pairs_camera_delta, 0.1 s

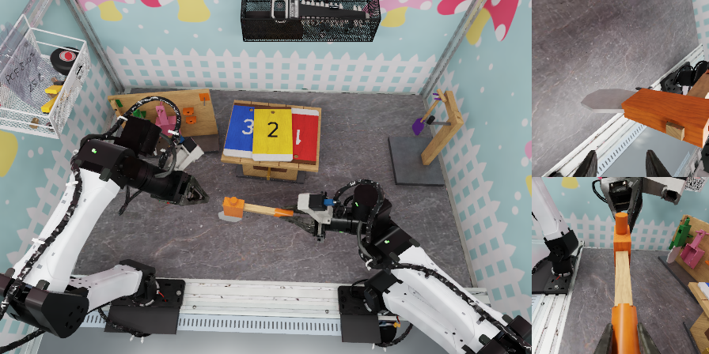R 46 83 733, -98 -7 21, 15 -92 37, 18. L -152 47 738, 66 35 66, 70 4 -72, 36. Camera 922, 0 -48 -87

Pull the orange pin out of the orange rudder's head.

R: position x=+0 y=+0 z=-10 rotation rx=+1.1 ry=-1.5 rz=-0.8 grip=-18 | L: position x=+13 y=-8 z=-15 rotation rx=+11.7 ry=+10.7 rz=+6.0 grip=+1
